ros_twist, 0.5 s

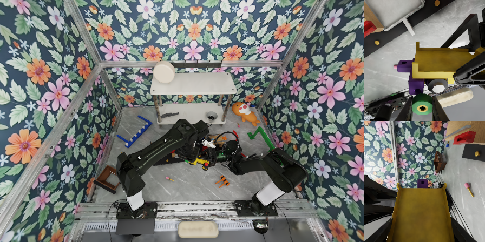R 210 -11 172, -8 100 -5, 8 -4 -100, 68. L 191 48 219, -1 -5 -100, -39 -92 5, 25. Camera -125 84 908, 63 -1 -78, -2 -100 0

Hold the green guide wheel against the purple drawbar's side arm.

right_twist: {linear: {x: -0.018, y: 0.002, z: -0.022}, angular: {x: -0.05, y: 0.10, z: 0.04}}
right_gripper: {position: 0.051}
left_twist: {linear: {x: 0.000, y: 0.000, z: 0.000}, angular: {x: 0.00, y: 0.00, z: 0.00}}
left_gripper: {position: 0.009}
